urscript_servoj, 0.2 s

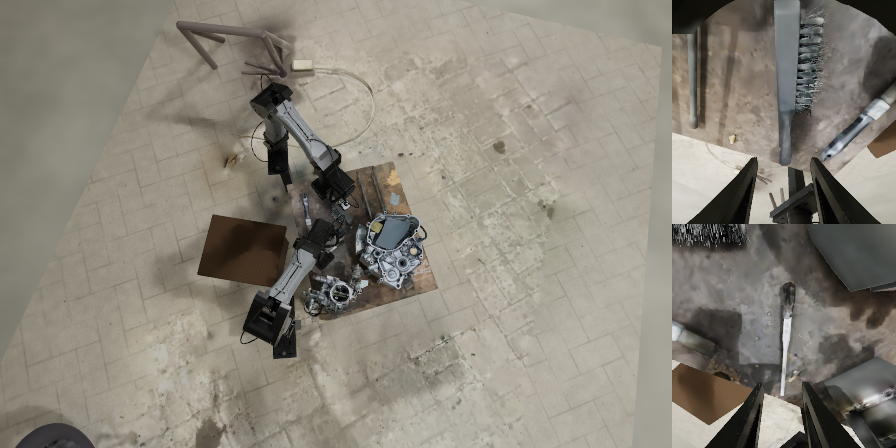R joints 60 87 54 -49 4 21, 149 -106 504, 13 8 -99, 62 -78 2, 40. L joints -49 95 66 -61 0 9, 190 126 520, 0 0 -100, -84 -54 0, 57. Camera 180 -331 1798, 2 25 -97, 100 -7 0
servoj([1.0487, 1.5194, 0.9403, -0.8546, 0.0737, 0.3705]) # right
rq_move(145) # right
servoj([-0.8476, 1.6551, 1.1538, -1.0670, -0.0032, 0.1563]) # left
rq_move(97) # left

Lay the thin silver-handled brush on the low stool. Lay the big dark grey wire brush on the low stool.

servoj([1.0320, 1.5263, 0.9573, -0.8501, 0.0677, 0.3813]) # right
rq_move(143) # right
servoj([-0.8520, 1.6678, 1.1408, -1.0585, -0.0035, 0.1561]) # left
rq_move(100) # left
